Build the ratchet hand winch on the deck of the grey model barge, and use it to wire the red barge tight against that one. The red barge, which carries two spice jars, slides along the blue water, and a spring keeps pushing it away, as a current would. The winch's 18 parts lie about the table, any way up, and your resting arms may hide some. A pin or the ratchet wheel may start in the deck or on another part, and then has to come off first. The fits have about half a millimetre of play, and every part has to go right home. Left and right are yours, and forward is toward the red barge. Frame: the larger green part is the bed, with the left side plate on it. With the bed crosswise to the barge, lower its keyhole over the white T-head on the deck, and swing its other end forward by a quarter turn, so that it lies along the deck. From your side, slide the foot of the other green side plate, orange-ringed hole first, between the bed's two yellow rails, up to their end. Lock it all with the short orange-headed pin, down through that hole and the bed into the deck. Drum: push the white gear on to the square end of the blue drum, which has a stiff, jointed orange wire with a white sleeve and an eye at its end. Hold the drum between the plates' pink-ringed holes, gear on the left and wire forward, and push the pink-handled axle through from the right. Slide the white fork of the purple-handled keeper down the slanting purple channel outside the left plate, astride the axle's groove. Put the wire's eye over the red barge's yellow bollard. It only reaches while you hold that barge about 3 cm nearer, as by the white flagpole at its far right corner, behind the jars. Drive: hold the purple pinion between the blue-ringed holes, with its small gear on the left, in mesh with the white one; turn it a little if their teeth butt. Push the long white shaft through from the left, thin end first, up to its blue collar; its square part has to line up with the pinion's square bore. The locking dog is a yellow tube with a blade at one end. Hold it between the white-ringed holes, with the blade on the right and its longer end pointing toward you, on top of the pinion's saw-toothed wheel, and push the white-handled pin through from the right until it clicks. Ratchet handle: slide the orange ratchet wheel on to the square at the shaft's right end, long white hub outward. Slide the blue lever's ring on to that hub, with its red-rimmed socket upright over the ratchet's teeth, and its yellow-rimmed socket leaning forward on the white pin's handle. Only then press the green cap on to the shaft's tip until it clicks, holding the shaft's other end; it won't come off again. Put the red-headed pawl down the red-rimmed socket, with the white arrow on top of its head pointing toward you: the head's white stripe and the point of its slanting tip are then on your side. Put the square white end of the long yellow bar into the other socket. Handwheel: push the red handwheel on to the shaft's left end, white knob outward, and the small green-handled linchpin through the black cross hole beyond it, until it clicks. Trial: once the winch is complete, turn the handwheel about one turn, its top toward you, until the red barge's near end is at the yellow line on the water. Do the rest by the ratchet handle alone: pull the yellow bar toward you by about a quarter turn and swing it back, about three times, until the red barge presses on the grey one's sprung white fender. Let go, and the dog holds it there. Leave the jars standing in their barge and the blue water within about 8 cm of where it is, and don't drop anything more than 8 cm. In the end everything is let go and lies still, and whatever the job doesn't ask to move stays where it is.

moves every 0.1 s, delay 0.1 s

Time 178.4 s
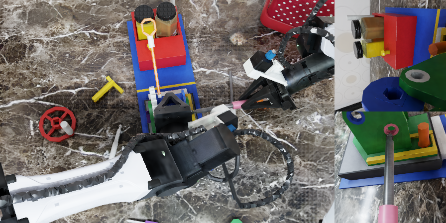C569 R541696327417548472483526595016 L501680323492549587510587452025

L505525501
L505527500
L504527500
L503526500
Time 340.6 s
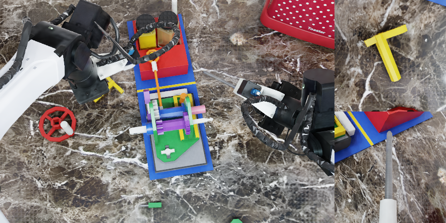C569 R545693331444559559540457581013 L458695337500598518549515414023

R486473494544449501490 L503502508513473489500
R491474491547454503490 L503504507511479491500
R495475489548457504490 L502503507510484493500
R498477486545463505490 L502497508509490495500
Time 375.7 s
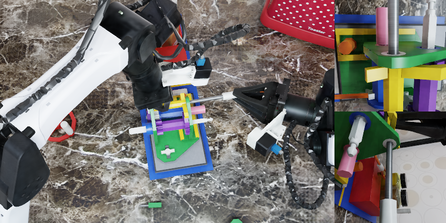C569 R535683327406514532493403524014 L498685321527595484516479404013

R501502499
R501502499
R501502499
R501502499 L500500501500500500509
R501502499
R501502499
R500502499
R500502499
R500502499
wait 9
R495500499
R490499500499501501490
R484499498
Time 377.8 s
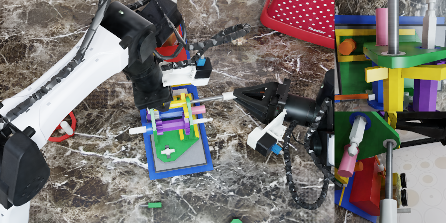C569 R536683327406514532494403524013 L498685321527595484516479403014

R478498498500500500490
R474498497
R474499496
R476499494500498501490
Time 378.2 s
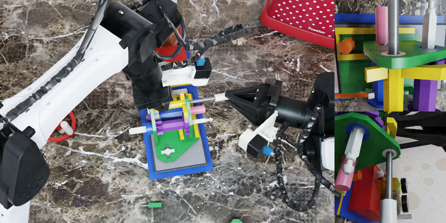C569 R531683326406514532494403524013 L498685321527595484516479404014

R477500493499497501490
R483500494499497501490
R488500494
R491500495
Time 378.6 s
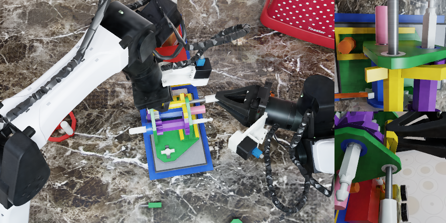C569 R526683325406514532494403523014 L498685321527595484516479404014

R491500495
R491500495498498501490
R492500495498498501490
R493500496
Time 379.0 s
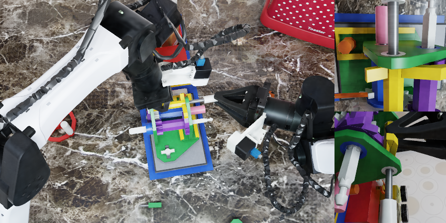C569 R526683325406514532494403523013 L498685321527595484516479404014

R496500496
R497500496
R498500496
R498500497
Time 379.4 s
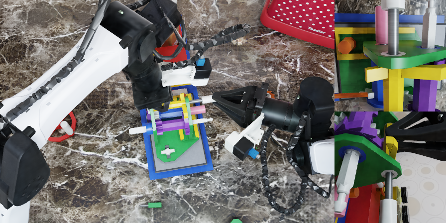C569 R525683325406514532494403524013 L498685321527595484516479404014

R498500497
R498500497
R498500497
R498500497
R498500497
R498500497
R498500497
R499500497
R499500497
R499500497
R499500498
R499500498
R499500498
R499500498
R499500498 L500500500500500500528
R499500498 L500500500500500500528
L499500498499500501516
R500499499 L497499497
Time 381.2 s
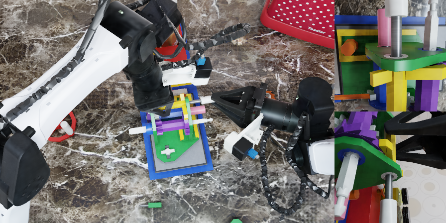C569 R524683325406513532495403525013 L498685322527595484516479403040

R497499499 L494496497
R495499499 L492492498498500502500
R492499499 L491486499
R490499498 L491481500
R490499498 L491482501
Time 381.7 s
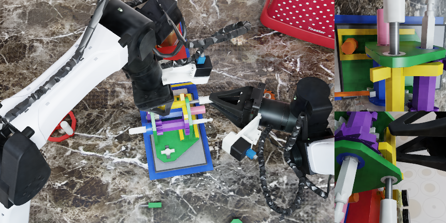C569 R523683324406513531494403525013 L498683322527595484516480403041

R491499498 L491485500498500501500
R490499497 L493491499
R488499496 L494496498498500501500
R489499495501499500490 L496498498
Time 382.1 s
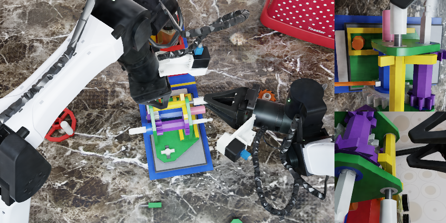C569 R520683324406514531494403525013 L497679323528595485517480403041

R490499494501498500490 L496499497
R492499493501497500490 L496499497
R492499492500496501490 L496499497
R492499492500496501490 L496499497
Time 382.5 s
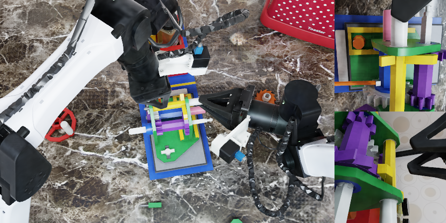C569 R518683323406514531494403525013 L497678323528595485517480403041

R493499492500496501490 L496499497
R493499492500496501490 L497499498
R493499492500496500490 L498499498
R493499492500496500490
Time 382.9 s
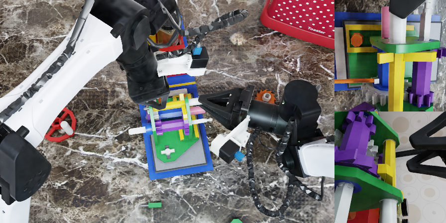C569 R518683323406513531494403524013 L496678323527595484517479404041

R493499492500496500490
R493499492500496501490
R493499492500496501490
R493499492500496500490
R493499492499496500490
R493499492499496500490
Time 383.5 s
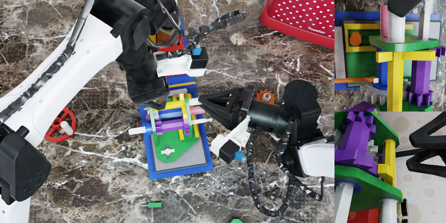C569 R518683323406513531494403524014 L496678323527595484516479404041

R493499492500496501490
R493499492500496501490
R497499497500498500514 L502496504503500496460
R501500502500501500512 L505492508506499491460
R503500501500501500510 L505485512510498485481
R513499514501508499500 L506476517515497479500
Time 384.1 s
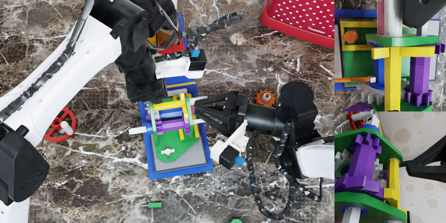C569 R515683319404513523493403525024 L495680322529594483517477404000

R519499516501510499500 L503467518519497473500
R524500515501510498500 L502463518523498469500
R531502515498512497500 L499465516526499468500
R536503516495515497500 L497466514528499467500
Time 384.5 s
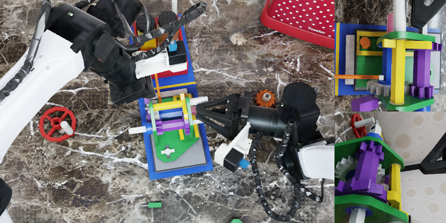C569 R517683318403513520493404526024 L492675323549587496518486403000

R540510522486520495500 L495471511530501468500
R543517529478526493500 L494473509531502470500
R550525535468533491500 L492476504533503472500
R557531538461539489500 L491477500534503473500
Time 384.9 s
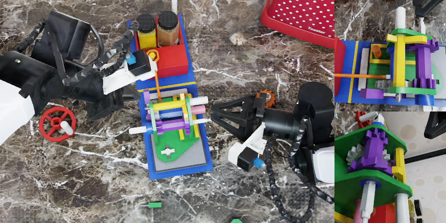C569 R525686317405518525493409541024 L485672321569571514520500402000

R564528539460542487500 L489482495536504475500
R569520540463544486500 L488484492537504477500
R571515536465543485500 L488492490536505480500
R572515529466541484500 L489497489534504483500
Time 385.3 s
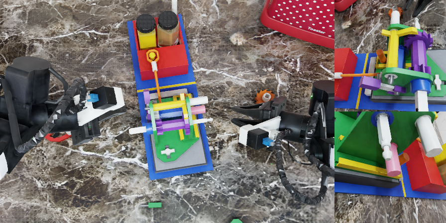C569 R538695321415540536504438578024 L478676315582549529522520404000

R568512523470538485500 L493505493529504488500
R566508520474535485500 L496509496524503491500
R559503518480530485500 L499509502518502494500
R555499518485526485500 L500511504513501496500
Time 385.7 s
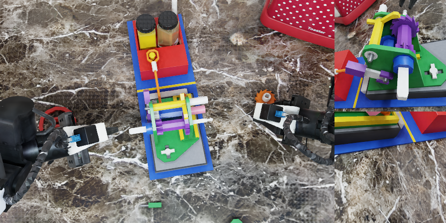C569 R551700322428559538524470592024 L474685309587536534523533408000

R548496520492521486500 L501509505509500497500
R544495521497518486500 L501507504507500498500
R538495522502515487500 L501499505507500498500
R534495523504512487500 L501494507507500498500
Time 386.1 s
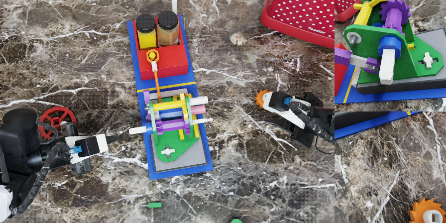C569 R556700321434566535533484593024 L474692307588534534522534409000

R533494524506511487500 L501491507506500498500
R532493525507511487500 L501492506505500499500
R532492526508511487500 L501493505505500499500
R532492526508510487500 L501493505505500499500
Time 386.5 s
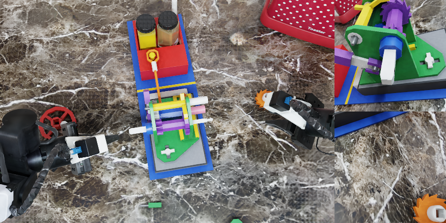C569 R557701321435567535535486593024 L474692308588533535523536409000

R528493523508509487500 L501494505504500499500
R521496517507506489500 L501496504
R514500509504504492500 L500497503
R510500505502503494500 L500497502
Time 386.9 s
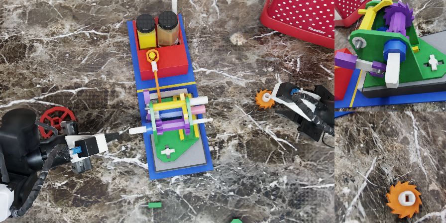C569 R563699326442570542539478589024 L474691308588531536523538410000

R506500503501502496500 L500498501
R502499501 L500498501
R500499501 L500498501
L500498501
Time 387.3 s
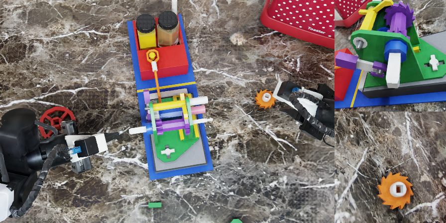C569 R565699327447572545540475588024 L474690308588531536523538411000

L500498501
hold
hold
hold
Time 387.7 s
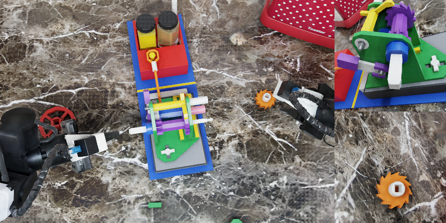C569 R565699327447572545540475588024 L474690309588531536523539411000

hold
R499502499495505501510
R499504499491511501510
R499505500485521500505
R499505500481528500500
R500501502480537500500
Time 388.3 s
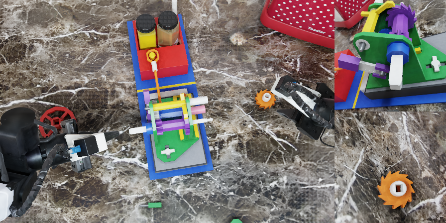C569 R564699327451575544550483585034 L474690309588531536523539411000

R502500502480543500500
R502499501483544500500
R502498501487543501500
R503498501491537501500
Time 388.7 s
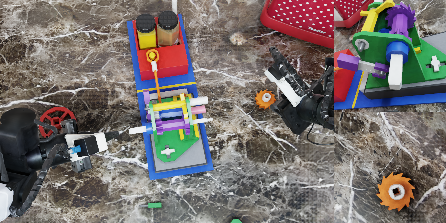C569 R561698328466582546576495565034 L474690309588531536523539411000

R504497501494531500500
R503496501497522500500
R502496501499515499500
R502497500500509499500
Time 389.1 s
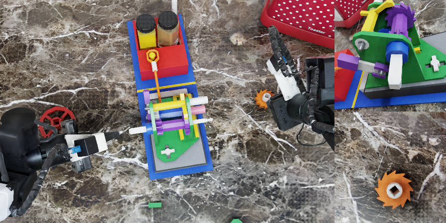C569 R560697328478585548591500542034 L474690309588531536523539411000

R503498500500506499500
R503498500500503499500
R502498500
R502498500
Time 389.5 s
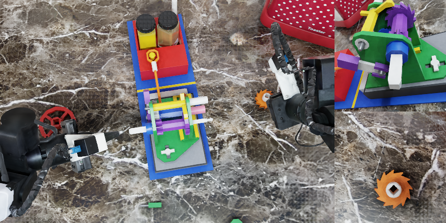C569 R560697328480585549593501537034 L474690309588531536523539411000

R501498500
hold
hold
hold
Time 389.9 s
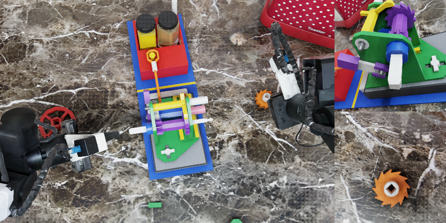C569 R560697328481585549593500537034 L474690309588531536523539411000

hold
R498504506
R497508511501499501500
R496516516
R496524520500499501500
R496526520
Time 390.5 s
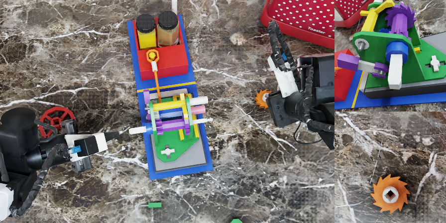C569 R560699330481585549593500537034 L474690309588531536523539411000

R494525519
R494520517502499501500
R494518514
R496517509500500501500
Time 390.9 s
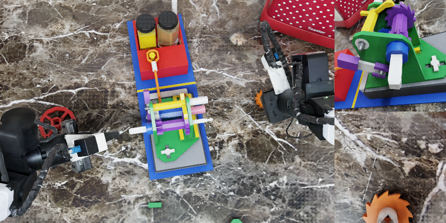C569 R559706335481586547593500537034 L474690309588531536523539411000

R497515506
R497511504
R498509502
R498508501
